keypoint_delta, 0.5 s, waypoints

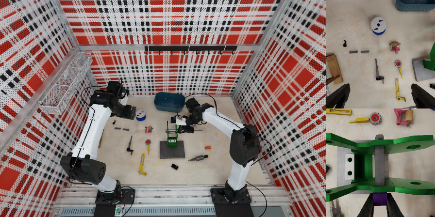R 104 765 459, -50 86 -2, -2 1 100, 16. L -202 612 469, 8 90 42, 98 0 -17, 91. Camera 895, 0 77 64, 100 0 0

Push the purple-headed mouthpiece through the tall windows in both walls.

R487498498494496516494496484 L502502500500500500500500500
